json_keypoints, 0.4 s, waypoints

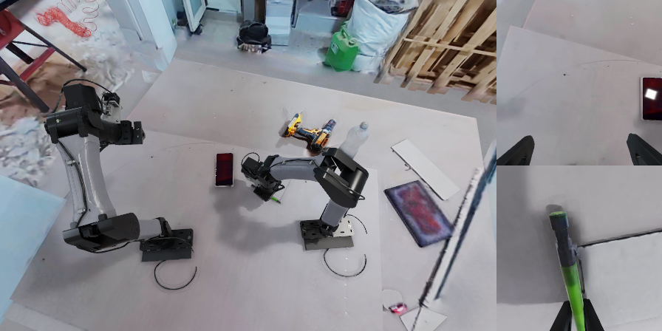R 160 -96 20, 3 -4 -100, 73 -68 5, 13. L 278 361 327, 49 2 -87, 1 -100 -2, 92. Camera -158 -10 910, 46 -1 -89, -7 -100 -2
{"right": {"points": [156.8, -91.5, 139.6, 148.1, -84.6, 18.9, 172.4, -107.5, 20.5]}, "left": {"points": [219.2, 358.1, 431.2, 278.6, 304.7, 325.6, 277.2, 416.7, 327.5]}}

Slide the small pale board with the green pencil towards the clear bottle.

{"right": {"points": [165.7, -98.2, 137.8, 152.3, -88.9, 17.8, 177.6, -110.7, 17.9]}, "left": {"points": [219.1, 358.1, 431.2, 278.6, 304.7, 325.6, 277.2, 416.7, 327.6]}}
